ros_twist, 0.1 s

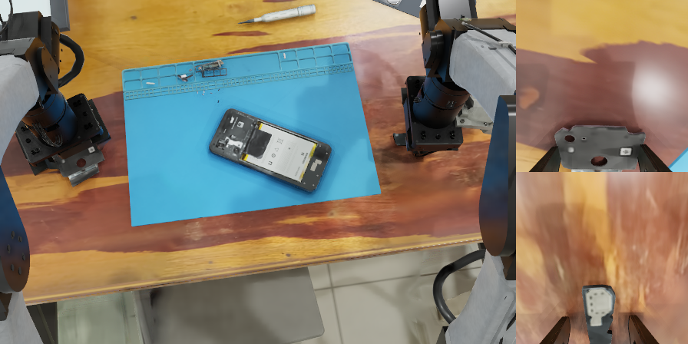R 344 -274 10, 0 1 -100, -99 13 1, 49. L 389 223 11, -1 0 -100, 35 -94 0, 65. Camera 15 -6 838, 35 -3 -94, -14 -99 -2

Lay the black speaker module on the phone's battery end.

right_twist: {linear: {x: 0.000, y: 0.000, z: 0.000}, angular: {x: 0.00, y: 0.00, z: 0.00}}
right_gripper: {position: 0.048}
left_twist: {linear: {x: 0.017, y: -0.153, z: 0.100}, angular: {x: -0.07, y: -0.22, z: 0.40}}
left_gripper: {position: 0.055}
